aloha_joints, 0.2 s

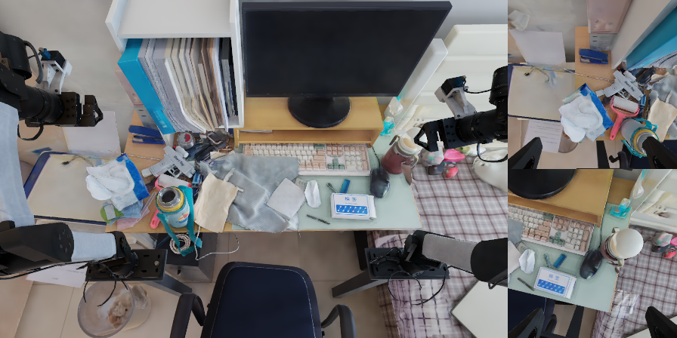R joints -14 68 78 -76 -13 -25, 252 -411 312, 44 13 -89, 23 -97 -3, 95. L joints 13 76 98 -84 7 12, 271 431 378, 49 0 -87, 0 -100 0, 95. Camera -153 28 895, 48 1 -88, 0 -100 -1
[0.233, 1.325, 1.717, -1.467, 0.115, 0.207, 1.00, -0.252, 1.188, 1.356, -1.321, -0.231, -0.435, 1.00]

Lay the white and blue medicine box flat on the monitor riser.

[0.233, 1.325, 1.717, -1.467, 0.115, 0.207, 1.00, -0.272, 1.133, 1.210, -1.252, -0.334, -0.618, 1.00]
